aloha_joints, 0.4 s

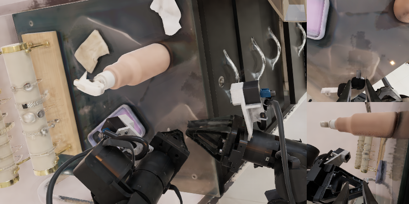R joints 64 125 71 73 18 84, 303 274 937, 67 68 31, 22 22 -95, 19. L joints 15 94 104 -90 -4 -13, 298 323 937, 17 13 -98, 47 -88 -3, 20. Camera 421 -149 1543, -6 62 -79, -45 -72 -53
[0.259, 1.635, 1.823, -1.566, -0.071, -0.220, 0.22, 1.119, 2.177, 1.232, 1.270, 0.306, 1.465, 0.21]

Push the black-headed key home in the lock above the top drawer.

[0.171, 1.680, 1.965, -1.606, -0.142, -0.482, 0.15, 1.116, 2.176, 1.230, 1.272, 0.301, 1.465, 0.19]
